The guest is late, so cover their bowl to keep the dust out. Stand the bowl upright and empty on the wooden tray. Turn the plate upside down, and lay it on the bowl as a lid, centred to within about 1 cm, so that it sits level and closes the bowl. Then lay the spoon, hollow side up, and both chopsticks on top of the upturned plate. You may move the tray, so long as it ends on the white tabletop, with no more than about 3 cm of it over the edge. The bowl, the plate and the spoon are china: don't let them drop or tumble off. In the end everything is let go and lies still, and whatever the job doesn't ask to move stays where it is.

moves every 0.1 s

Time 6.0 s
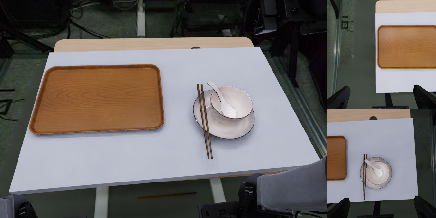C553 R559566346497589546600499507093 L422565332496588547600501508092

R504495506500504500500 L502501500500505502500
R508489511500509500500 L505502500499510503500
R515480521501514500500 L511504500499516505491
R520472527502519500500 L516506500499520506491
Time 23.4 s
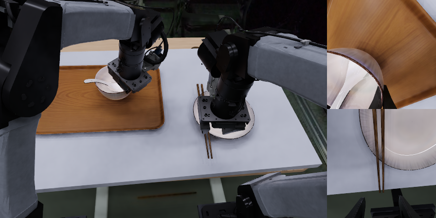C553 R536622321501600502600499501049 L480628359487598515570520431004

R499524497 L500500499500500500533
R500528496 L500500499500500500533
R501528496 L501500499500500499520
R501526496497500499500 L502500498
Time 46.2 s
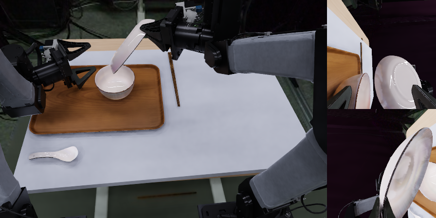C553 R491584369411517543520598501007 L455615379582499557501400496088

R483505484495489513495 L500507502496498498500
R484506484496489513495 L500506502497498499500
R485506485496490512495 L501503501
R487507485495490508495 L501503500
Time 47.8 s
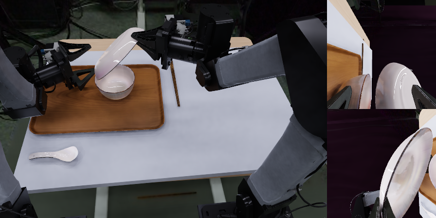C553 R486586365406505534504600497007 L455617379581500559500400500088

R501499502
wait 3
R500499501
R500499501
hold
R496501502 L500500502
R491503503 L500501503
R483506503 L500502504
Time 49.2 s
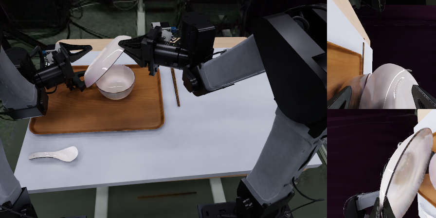C553 R478592364405506532505600496007 L456618379581500559500400501088

R487495511503502502495 L498499506
R488495511502502502495 L498499506
R489493510502502501495 L498499506
R489495509 L498498505
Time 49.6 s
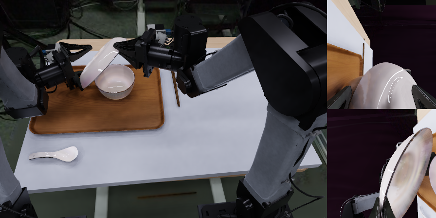C553 R474594365405506532505600496007 L455618380581500559500400500088

R491495510502502502495 L499498503
R493495510502502502495 L499499502
R493496509
R493497509
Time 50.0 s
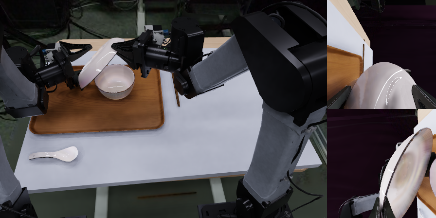C553 R473595366406505532505600497007 L455618380581500559500400500088

R493498509
R493499508
R493500508
R494500508
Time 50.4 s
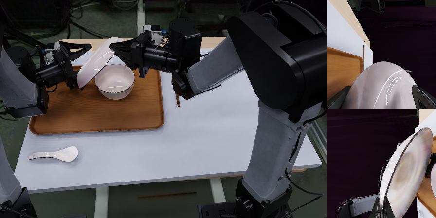C553 R472596367405504532504600498007 L455618381580500560500400500089

R495499507 L500498499
R496499507 L501498499
R496499507 L501498499
R496499507 L501498499
R496499507 L501498499
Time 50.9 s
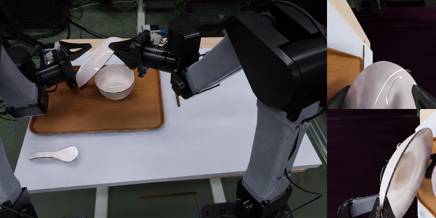C553 R471596367405504532504600498007 L455618381580500560500400500089

R498500506 L501498498
R500499504
R500499503
R501500502
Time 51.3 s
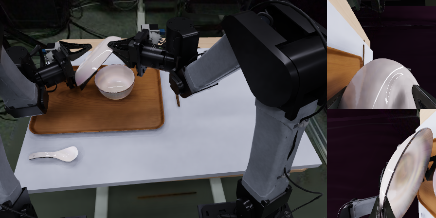C553 R470596368406504533503600498007 L455618381581500559500400500089

R501500502
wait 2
R501500501500500500508
R501499501
R501499501500500500514
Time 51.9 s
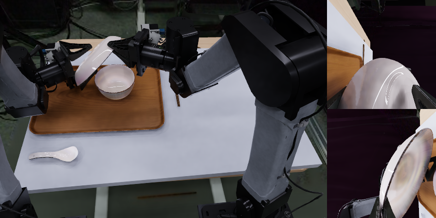C553 R470595368406504533503600498010 L455618380581500559500400500089

R502499500
R506502497500500499500
R510505495
R515510491499499497500
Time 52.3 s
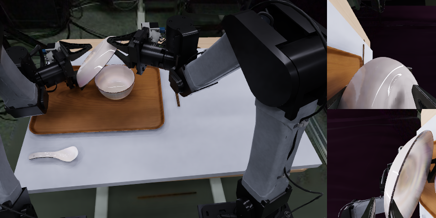C553 R471595369406503534503600498020 L455618380581500559500400500089

R521514488499499496500
R523518484499498496509
R522516482499497496509
R519515480500496497512
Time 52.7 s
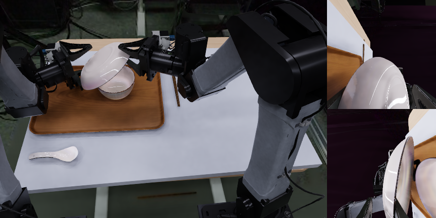C553 R477602369408509538507600494031 L455618380581500559500400500089

R518514479501495497508
R517515480501495497511
R516515481501494497508
R511511482501494498500
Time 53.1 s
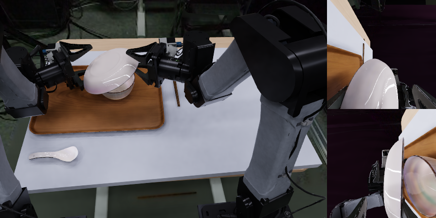C553 R482606368408511538510599494044 L455618380581500558500400500089

R509513482501494499508
R507515482500495498508
R508520483498495498500
R508522483496495497500
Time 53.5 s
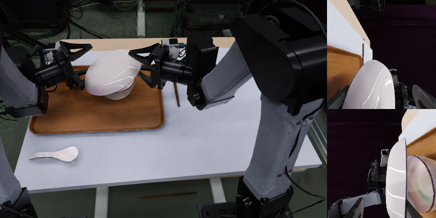C553 R484607367408511538510599497052 L455618380581500558500400500089

R506519484496495498500
R505517484497495498505
R505519484497495498505
R506520484497495498500
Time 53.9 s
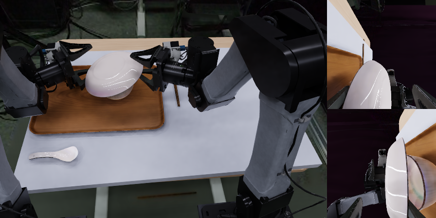C553 R485610367408512538511599497057 L455618380581500559500400500089

R505519483496495498500
R504516483497495498500
R503513484497495498500
R503512484497496499500
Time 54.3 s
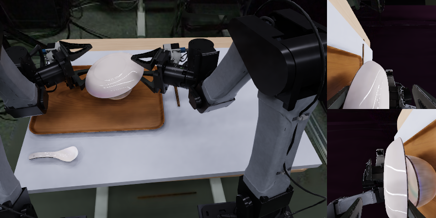C553 R485611367408512537512599497057 L455618380581500559500400500089

R503512484497496499500
R503512485496496499500
R503512485496496499500
R502509488497496499500
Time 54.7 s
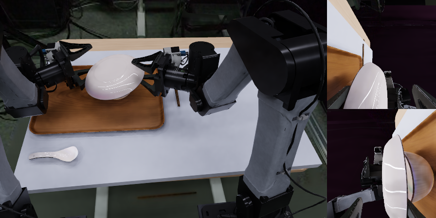C553 R486613364408514536513599495057 L455618380581500559500400500089

R502505492498497499500
R501502496
R500501498
R500499499
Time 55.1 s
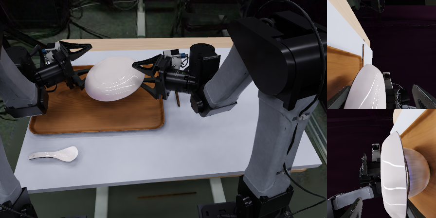C553 R486614363407515533514599494057 L455618380581500559500400500089

hold
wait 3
R500498500
R500501500
R500504501
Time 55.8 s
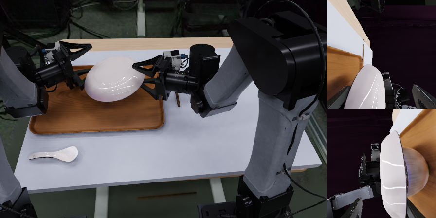C553 R486615363407515533514599494057 L455618380581500559500400500089

R500508501
R500513501
R500519500 L500501500
R499520500
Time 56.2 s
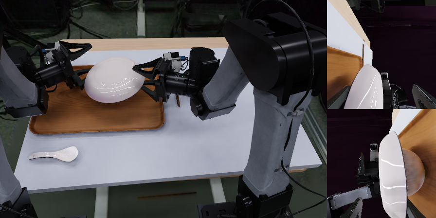C553 R486617363407514533514599495057 L455618380581500559500400500089

R499519501 L501502500499501501500
R499517501 L501504500
R499515501499500498500 L502505501499501503500
R498513501 L502505502499500504500
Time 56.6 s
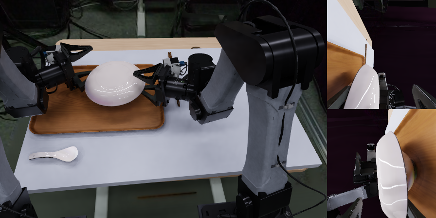C553 R486622363407516533514599494057 L455620380580503559500400505089

R498510501 L502502502501500504500
R498511502500500498500 L502501502502501505500
R498511503500500497500 L503506502500501505500
R498509503 L503504502501501505500
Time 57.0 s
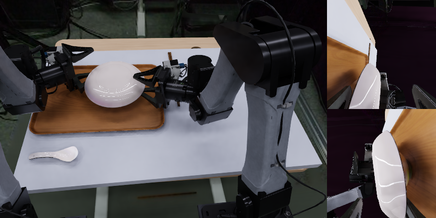C553 R487624362407518533516598493057 L455622380581507559504400508089

R498509504 L503503504503500505500
R498509504500501498500 L503503504502500505500
R498509504 L502503504501500503500
R498507505 L501500504502500502500
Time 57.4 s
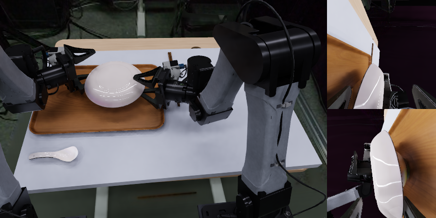C553 R487625362407518533517598494057 L456623380580510559507401508089

R498507505 L501499504503500502500
R498507505 L501499504
R499505505 L501499504
R499502504 L501499504
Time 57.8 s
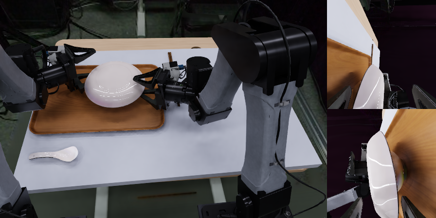C553 R486626363407519532518598493057 L456622381580510559508401506089

R499501503 L501500502
R499501502
L500502500
hold
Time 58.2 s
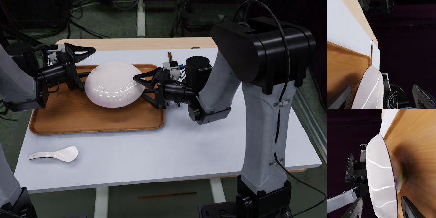C553 R487627363408519533518598493057 L456622381580510559509401505089

hold
L500502500
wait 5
R506499498 L494502500
R512500495 L487502500
R520497493 L480498499
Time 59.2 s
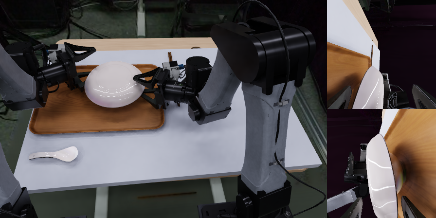C553 R487627363408520534519598493057 L455622382580511559509401506089

R527495489 L474493497499501500500
R527486487500498497500 L475486495497498502500
R523476487502497495500 L480476494497497504500
R518469492506494490500 L486467491496495508500
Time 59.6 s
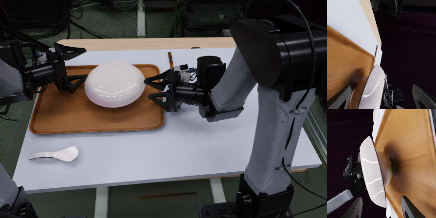C553 R495628360410529533525595483057 L449622379578519559507403522089

R516471497508493485500 L488469489494492511500
R514472507512492482495 L488474485493489513500
R513468518518491481495 L488480482491487515500
R515473525518492479494 L490488474488487514494
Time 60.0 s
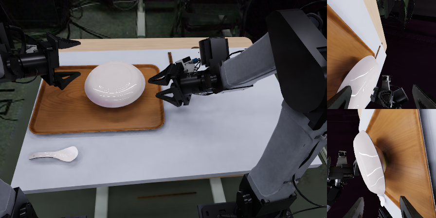C553 R499624359416549522546587481052 L446613373570536562514408537088

R518478528517493477500 L492495468485486513494
R519481532516494476500 L494501462484486513494
R520484534515494475500 L496503459483486512500
R521491535512494475495 L497506457482487512500
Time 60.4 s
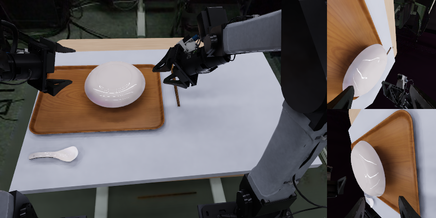C553 R503619366427565521565576490049 L445610363558553562519418553081

R522500534509494475495 L497508456481486511500
R518504525507496481500 L496509470487488508500
R517503524506497482500 L497511469486488507495
R518503524504497480500 L498515462482487507495
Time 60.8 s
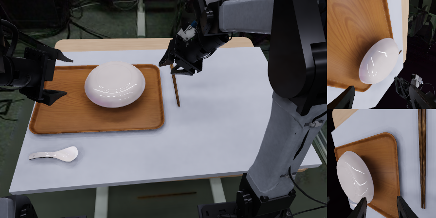C553 R508619373442579520580560497045 L446609352545567558521428566079

R514502521503498484500 L499514466485488505500
R513503521504497482500 L497512467486487506500
R513505520502496480500 L498516461482486506500
R510504518503497483500 L499516467485488505500
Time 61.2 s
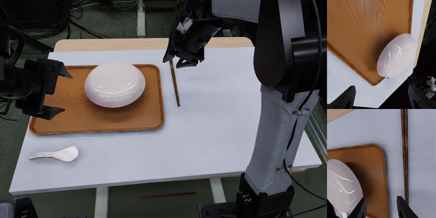C553 R512620380457588518590544500045 L447610339536579549519442579077

R511506518503497482500 L497515469485487506500
R513507517502497479500 L498519462482485507500
R512510519502496476500 L499521458479483509500
R512512517502496474500 L497521461480482510500
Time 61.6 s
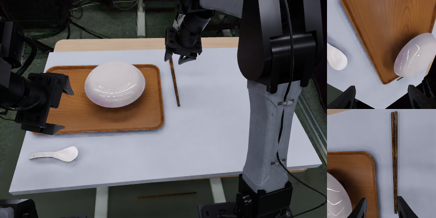C553 R513623385477596517597522506045 L450612327525590536515460590077

R511509511502498481500 L494518473485484507500
R511506509502499484500 L493518477486484507500
R511504507502500486500 L494519477485485507500
R508504507502500488500 L496519478485486507500
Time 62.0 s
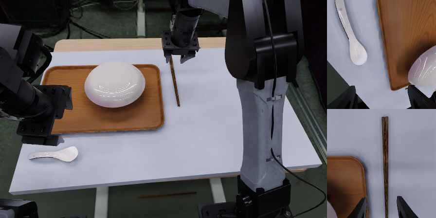C553 R515625388493598517599506509045 L450616319515596525508473596077

R505504503501500492500 L495520482486486507500
R505502502500500495500 L495519485486487507500
R505500502500501497500 L495517487487488506500
R504499502 L495515489489489506500
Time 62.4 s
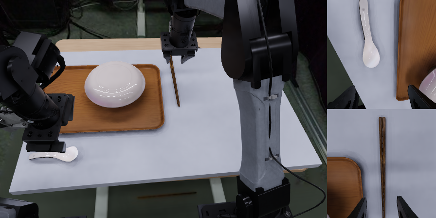C553 R516626388497598518600501510045 L450620316508599514501486599077

R503500501 L496510493493491505500
R502500500 L496510495493491505500
L496511495492491505500
L497512495490491505500
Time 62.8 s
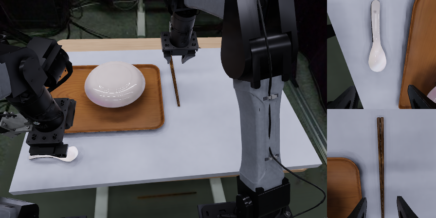C553 R516626388498598518600500510045 L449623314504600506496494600077

L497507497493492504500
L497504499496494503500
L497502500499495502500
L498502500499496502500
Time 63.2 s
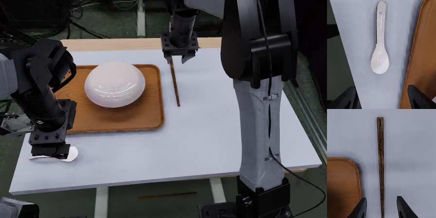C553 R516626388498598518600500510045 L449624313502600503493497600077

L498502499499497502500
L498502499499497502500
L498502499499497501500
L498502499
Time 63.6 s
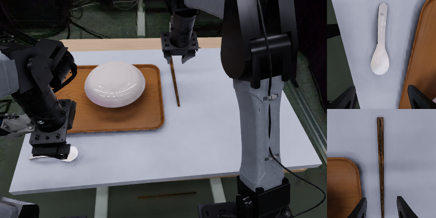C553 R516626388499598518600500510045 L449624313501600503490497600077

hold
hold
hold
R500509501 L498509499500502501500
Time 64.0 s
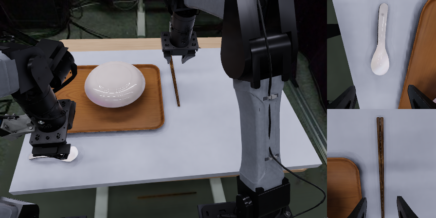C553 R516626388498598518600500509045 L449624314500600503490497599077

R500518502 L496517498501504501500
R501526502 L494526495500505501500
R502532497 L494529490498506501500
R504533494497500499500 L494527490497505501500
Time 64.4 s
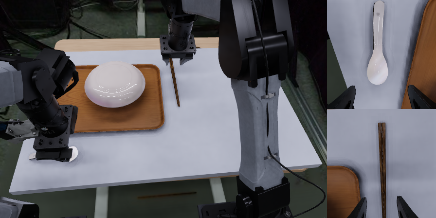C553 R515631391498598520600501509045 L448630314500600505492495600077

R504525494497500499500 L495519491497504501500
R504520494497500499500 L496517492498503501500
R503518495 L496516494499503501500
R503519494 L496516492498502501500
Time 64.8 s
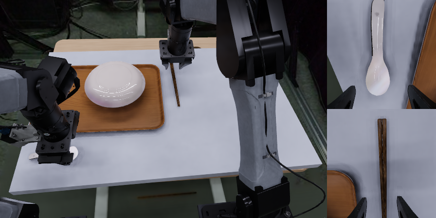C553 R515636391498598520600501509045 L448634314500600506494494600077

R504520493497500499500 L496515492497502501500
R504518493 L497513493497502501500
R504517494 L497513493498502501500
R504517494 L497514492
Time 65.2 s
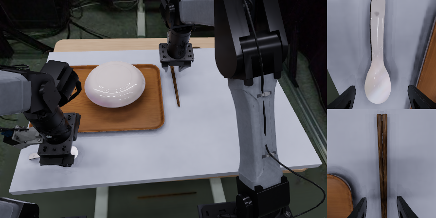C553 R515638392498598520600500509045 L448637314499600505494495600077

R504516494 L497513492
R503514493 L497510492497502500500
R503511493 L498507492498502500500
R504510493 L498506493
